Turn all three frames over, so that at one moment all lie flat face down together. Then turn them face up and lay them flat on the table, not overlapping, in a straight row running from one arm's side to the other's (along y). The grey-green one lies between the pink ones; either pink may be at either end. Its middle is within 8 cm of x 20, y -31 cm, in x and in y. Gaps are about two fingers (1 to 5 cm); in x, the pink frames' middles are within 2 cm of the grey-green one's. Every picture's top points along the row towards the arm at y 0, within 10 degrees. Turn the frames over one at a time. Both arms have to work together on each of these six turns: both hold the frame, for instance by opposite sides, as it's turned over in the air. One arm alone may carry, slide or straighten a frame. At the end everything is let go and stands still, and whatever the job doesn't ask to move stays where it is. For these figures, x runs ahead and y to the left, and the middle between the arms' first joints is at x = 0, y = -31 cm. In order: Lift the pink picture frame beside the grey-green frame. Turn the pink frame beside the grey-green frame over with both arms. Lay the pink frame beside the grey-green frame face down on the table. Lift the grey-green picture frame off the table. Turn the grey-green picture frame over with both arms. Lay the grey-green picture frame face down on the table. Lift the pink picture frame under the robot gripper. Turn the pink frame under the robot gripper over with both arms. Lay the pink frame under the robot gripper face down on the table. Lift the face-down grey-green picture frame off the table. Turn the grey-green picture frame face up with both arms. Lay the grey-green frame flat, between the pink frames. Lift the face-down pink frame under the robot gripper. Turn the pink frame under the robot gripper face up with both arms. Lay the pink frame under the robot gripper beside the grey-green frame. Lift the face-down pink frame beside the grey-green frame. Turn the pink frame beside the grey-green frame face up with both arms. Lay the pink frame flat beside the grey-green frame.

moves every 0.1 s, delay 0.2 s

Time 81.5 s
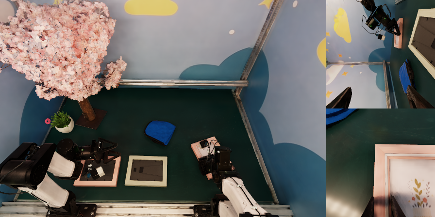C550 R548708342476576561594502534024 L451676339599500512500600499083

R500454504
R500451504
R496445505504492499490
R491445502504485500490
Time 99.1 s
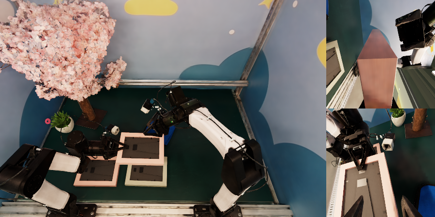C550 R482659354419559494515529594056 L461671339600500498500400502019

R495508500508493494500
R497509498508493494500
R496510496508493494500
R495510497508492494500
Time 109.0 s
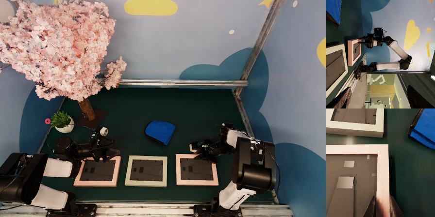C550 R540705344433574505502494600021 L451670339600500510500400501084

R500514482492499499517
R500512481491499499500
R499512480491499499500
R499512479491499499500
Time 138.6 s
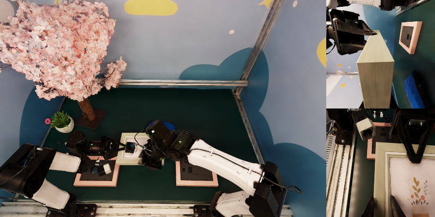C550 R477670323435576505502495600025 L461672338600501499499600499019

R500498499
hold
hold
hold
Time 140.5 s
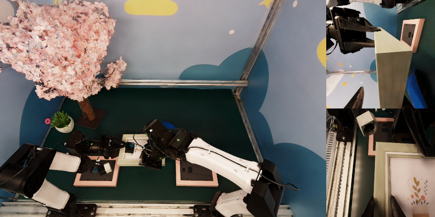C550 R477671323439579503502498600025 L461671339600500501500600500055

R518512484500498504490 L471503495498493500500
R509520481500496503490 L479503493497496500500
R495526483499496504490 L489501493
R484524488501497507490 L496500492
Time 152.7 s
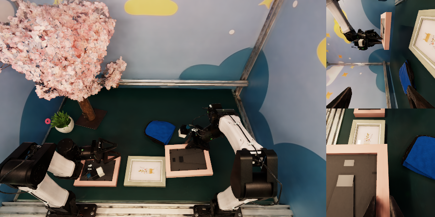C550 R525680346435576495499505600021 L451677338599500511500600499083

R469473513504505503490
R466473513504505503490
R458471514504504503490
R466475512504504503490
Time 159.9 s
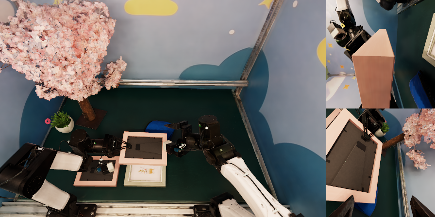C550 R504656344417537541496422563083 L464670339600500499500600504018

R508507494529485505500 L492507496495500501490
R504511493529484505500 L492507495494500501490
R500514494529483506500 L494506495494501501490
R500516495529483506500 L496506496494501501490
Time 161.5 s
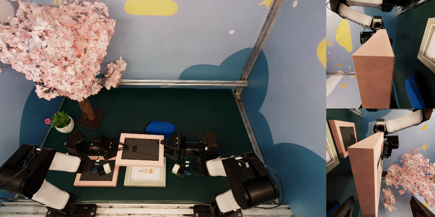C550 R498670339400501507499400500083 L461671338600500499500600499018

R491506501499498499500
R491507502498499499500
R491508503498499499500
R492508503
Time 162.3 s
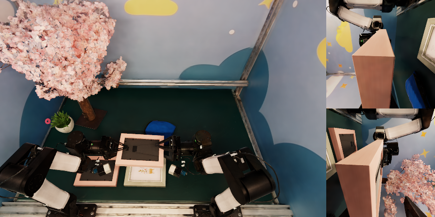C550 R493671338400501500499400502054 L461671338600500498500600500018

R500501505502502501465 L500504501496500501490
R500498504501502501480 L501505500
R500498502499501501481 L501504500
R500497502499501501481 L501503499
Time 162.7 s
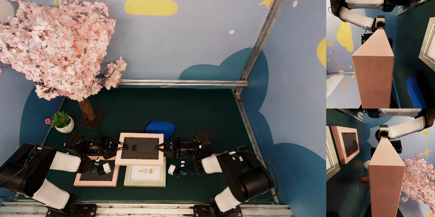C550 R492672338400502501498400501021 L461671338600499499501600500019

R500497502 L501503499
R500497501 L501503499
R500497501 L501503499
R500498501 L501503499
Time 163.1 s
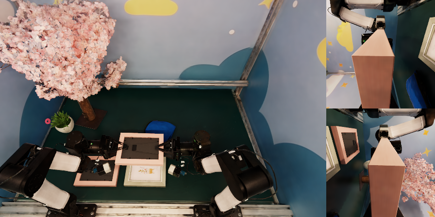C550 R492672338400502501498400502021 L461671338600500499500600499019

R500498501 L501503499
L501504499
L501504499
L501505499
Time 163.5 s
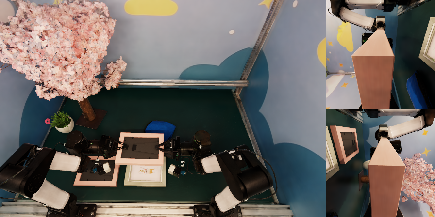C550 R493672339400502501498400501020 L461670338600500499500600500019

L500505499
R500500501478500500490 L500505499478500501490
R500500501455500500490 L501505499455500501490
R500500501437500499490 L501505498437500501490
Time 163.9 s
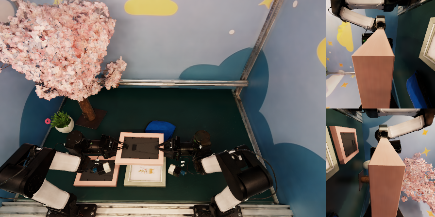C550 R493672339400501501499400504020 L461670339600500499500600498019

R500501501427500499490 L501506498427500501490
R500502501421500499490 L500506498422501500490
R500502501418500499490 L500506498419501500490
R500503501417500499490 L501506498417501500490
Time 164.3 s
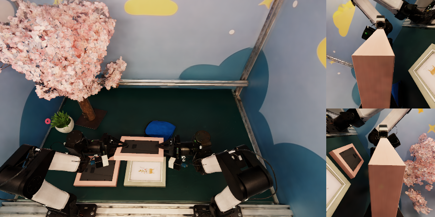C550 R492671338400501500499416555020 L461670339600500499500584446019

R500503500418500499490 L501505496417502500490
R500504498418498499490 L501504494418503500490
R500504496419497499490 L500504493418503500490
R500504494419496500490 L501502492418504499490
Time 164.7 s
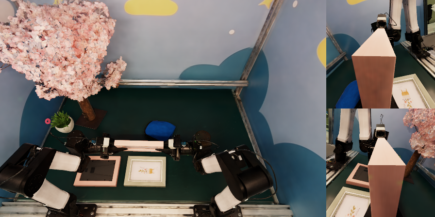C550 R492671340400500505505490599019 L461670340600500502502511401019

R500503492420495501490 L501500491420504498490
R500500492422495502490 L501497491421504498490
R501499491423494502490 L500495492423504498490
R501499490424494502490 L500494492424504497490
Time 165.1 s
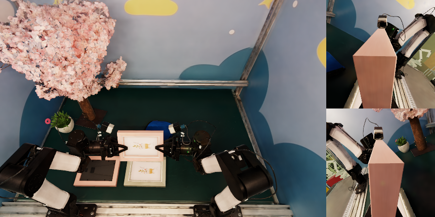C550 R492672340400500507506559581019 L461672340600502502503442419019

R501497489425493503490 L501493492425503497490
R500496489448493503538 L501491493448503497490
R501494489472493502538 L501490494472503498490
R501496490490493501529 L500489495490502498490
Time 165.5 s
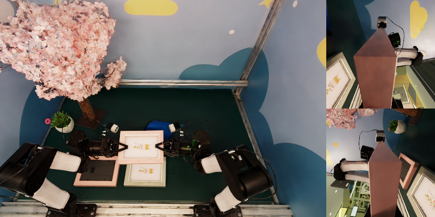C550 R492672341400501508502599514023 L461673340600502500502401485019

R501500492498494500500 L501489496
R500503493502495499500 L501488497503501498490
R500505493504495499500 L501488497505501498490
R515506497504502499528 L500488498507501498490
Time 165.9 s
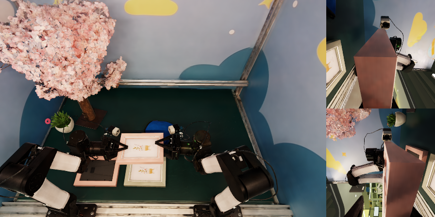C550 R492670340400499505498600494056 L461674339600502499502400507019

R530506502504508498528 L500489498507501498490
R532506502503510499515 L500491499507501498490
R534508501503511499500 L500494499505500499490
R536513502502511498500 L500497500
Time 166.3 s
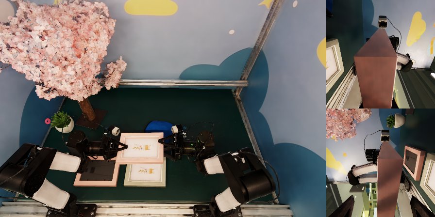C550 R499669341401498512498600496084 L461671339600501498501400504019

R531514501501510498500
R519503498509504495500 L500502501
R506497493516498490500 L500502502
R501490492520495487500 L500502502
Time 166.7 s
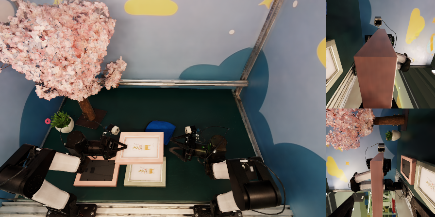C550 R509671343403499523498600496084 L461670338600500497500400501019

R500488495521494484500 L500502502
R499494497516493483500 L500502502
R497500496513492482500 L500502501
R493504496512490481472 L500502501
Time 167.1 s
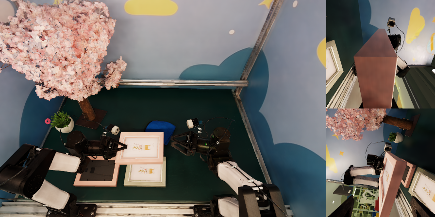C550 R509661342402504520508597523084 L461670338600500497500400500019

R489505495513489481472 L500502501
R484510496513488481485
R483514497513488481500
R482516499514487481500
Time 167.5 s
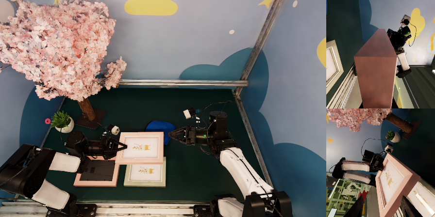C550 R506654344402516513520589541057 L461670338600500497500400501019

R482515501516486482500
R482515501517485482500
R483516501517485482500
R483516501517484483500
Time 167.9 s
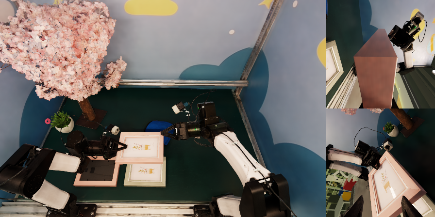C550 R499653347405530505527577557057 L461670339600500498500400501019

R484516501517484483500
R484517501517483483500
R484517500517483483500
R484517501517483483500
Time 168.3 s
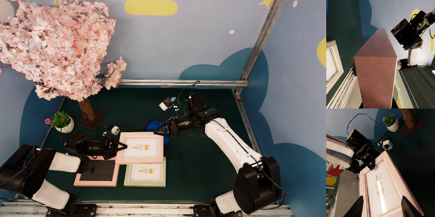C550 R491654350411545498527559576056 L461671339600500498500400501019

R485518501517483483500
R485519502517483483500
R486519502517483483500
R493518499511487486500
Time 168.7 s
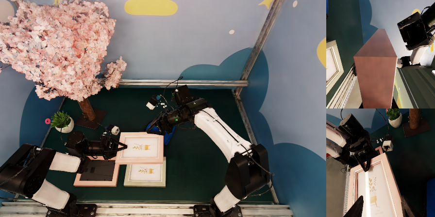C550 R485654353417555495522541588056 L461671339600500498500400502019

R495519498510488487500
R496520498508489488500
R493519498509489488500
R495518497506491490500
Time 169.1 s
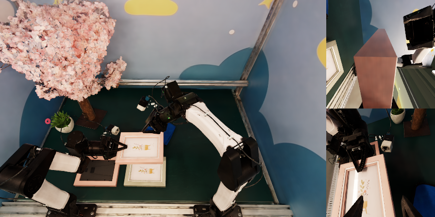C550 R480656355424565495515525595056 L461671339600500498500400502019

R499518495505492490500
R500518495505492491500
R499519494506491491500
R498521494506491490500
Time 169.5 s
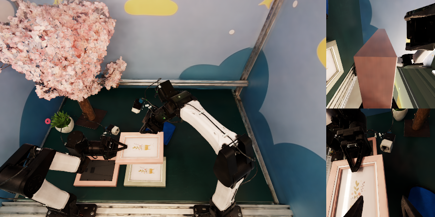C550 R478658356429570496511516598056 L461671339600500498500400502019

R498520494506491490500
R500517495503493492500
R502515495501495494500
R503513495499496495500
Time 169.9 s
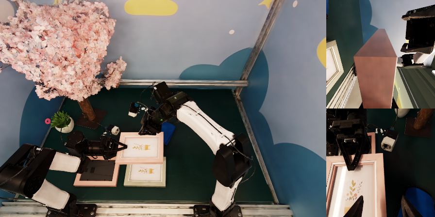C550 R476660355433574498505507600056 L461671339600500498500400502019

R503512495499496495500
R503512494498496495500
R503512494498496496500
R502511494498497496500
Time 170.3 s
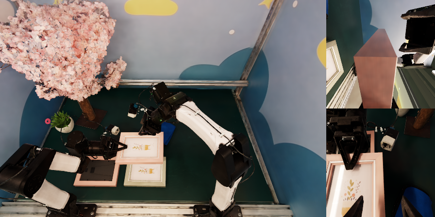C550 R476661356434575499505506600056 L461671339600500498500400502019

R502507495498498497500
R501505496
R501502498
hold
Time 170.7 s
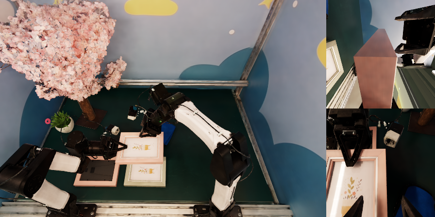C550 R476663354436577496502507600056 L461671339600500498500400502019

hold
hold
hold
R499508499501500501495
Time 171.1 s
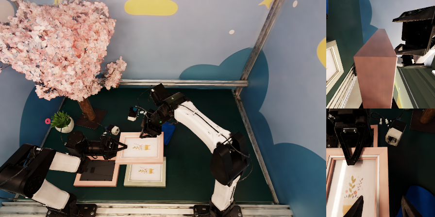C550 R477664354437578495502508600056 L461671339600500498500400502019

R499515498500500501495
R499516497
R500513498
R500509500502500502500
R502509500502500502500
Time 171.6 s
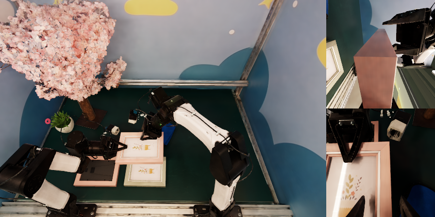C550 R477668353438578494502510600052 L461671339600500498500400502019

R502508500502500502500
R503505500502500502500 L500497501
R503502500502500501460 L500496501
R504501500502500501460 L501495501503500499490
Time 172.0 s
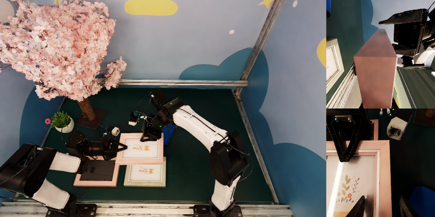C550 R477671353437578494502509600052 L461672338600501498501400504019

R504502499502501500468 L501495501503501499490
R505502499501501500477 L500495501504500499490
R505502499501501500477 L500495502504500499490
R504501500501501500477 L500495502503500499490
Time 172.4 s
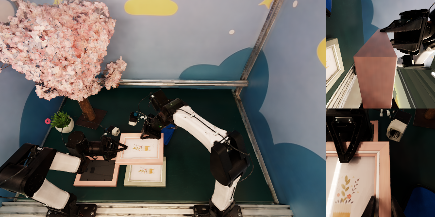C550 R476671353437577494501509600024 L461672338600501498501400505019

R501497499 L500495501503500499490
R498493499 L500496501
R498494499 L500496501
R499495501 L500497501
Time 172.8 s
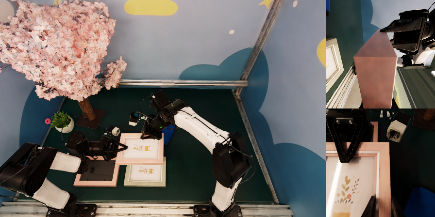C550 R477671353436576495502507600025 L461671338600500497501400504019

R499496501 L500498501
R499497501
R499497501
R499497501
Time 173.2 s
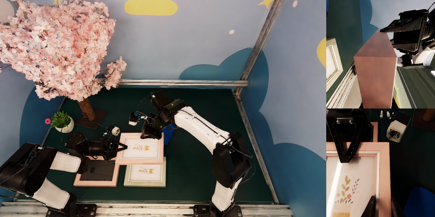C550 R477670353436577496502507600025 L461671338600500497500400504019

hold
hold
R499501499 L500502499
R499502499 L500503499
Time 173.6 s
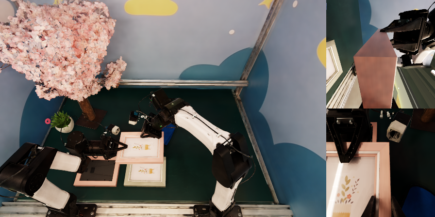C550 R477669354436577497501505600025 L461670339600500497500400502019

R499502499 L500503499
R499502499 L500503499
R499502499 L500503499
R499501499 L500503499
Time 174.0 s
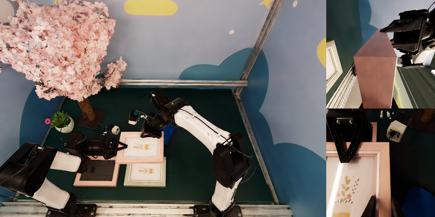C550 R476669354436577497501505600025 L461670339600500498500400502019

L500503499
L500502499
L500502499
L500502499
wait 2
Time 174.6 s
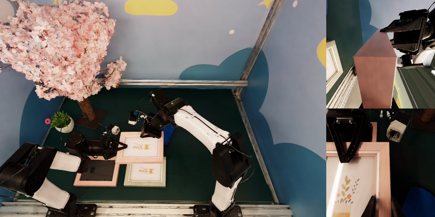C550 R476669354437577497501506600025 L461670339600500498500400502019

L500501499500500501530
L500501499500500501530
L500501499499500500524
R499493501504497502490 L500504500493500501500
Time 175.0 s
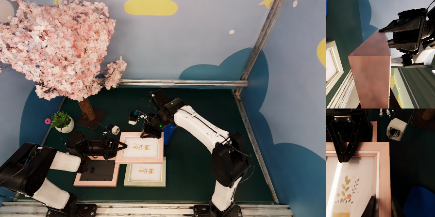C550 R477670353438578495504509600024 L461670339600500497500400498035

R499493501505496502490 L500505501491500501500
R498492501505496502490 L500505501491500501500
R499493501505496502490 L500505500492500501500
R511487501505497503490 L490503501494496500537
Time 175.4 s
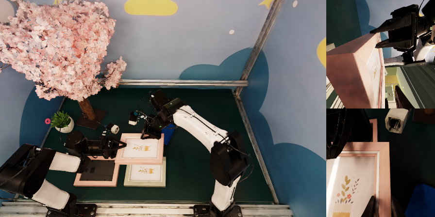C550 R477671353438578494505512599024 L461670339600500497500400495047

R523481501504498503490 L479503501496493500537
R536483498503499503490 L473502500498491500520
R546488494502500502490 L473499498500492500500
R545497490 L479496495502494500500
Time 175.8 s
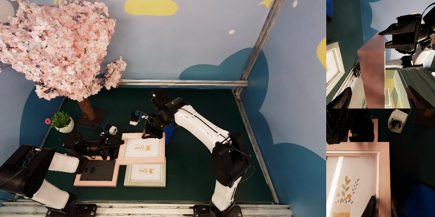C550 R480669354438578495502508600024 L457671340600500503500400503083

R543507486 L487497495502497500500
R541513486499497502490 L494499495
R539515486499497502490 L498500495
R539515486500497502490 L499500496
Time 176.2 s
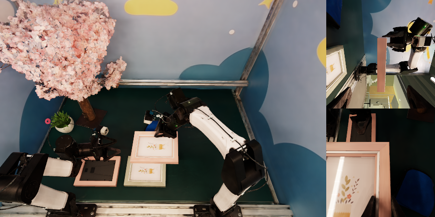C550 R494668353437578498504505600024 L451670340599500511500400503083

R538514486501497503490 L499500496
R536515485500497503490 L499500496
R536516486500497503490 L499500497
R536517485500497503490 L499499498
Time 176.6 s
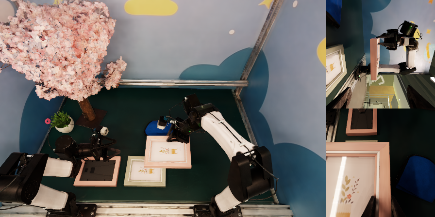C550 R507674351437577499504504600024 L451671340599500510500400503083

R535518484499497503490
R535520482499497503490
R533522482499496503490
R532522481498496503490
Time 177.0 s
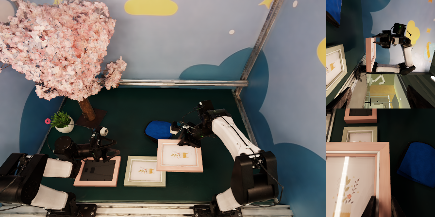C550 R520680349436577501504502600024 L451670339599500510500400502083

R528527481498496503490
R524532482497497503490
R520535482496497503490
R512536487497497503490
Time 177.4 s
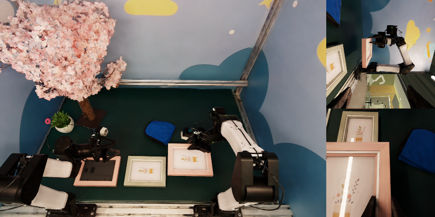C550 R531687347436577503503499600024 L451670339599500510500400502083

R505534491498498503490
R500530492498499503490
R499526493497500503490
R499519493496500503490
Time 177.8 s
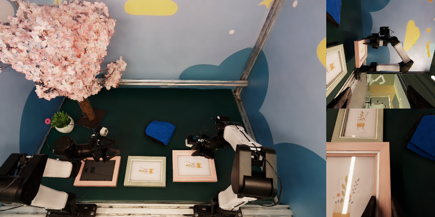C550 R535697344436577501501499600025 L451670339599500510500400502083

R499516493496501503490
R498515491495501503490
R498515490494501503490
R498515489493501503490
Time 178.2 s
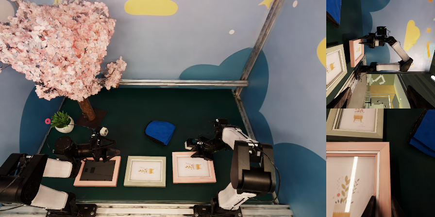C550 R535702345436577503500496600025 L451670339599500510500400502083

R498514488493501503490
R498514488494501503490
R498512487494501503490
R498509488493501503490
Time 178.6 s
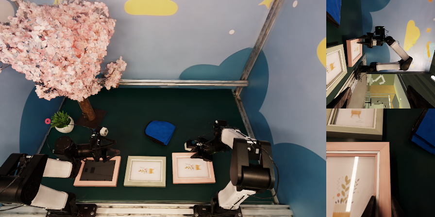C550 R535706346436577503500496600025 L451670339599500510500400502083

R498506488493502503490
R498505487493502503490
R498505487493501503490
R498505486492501503490
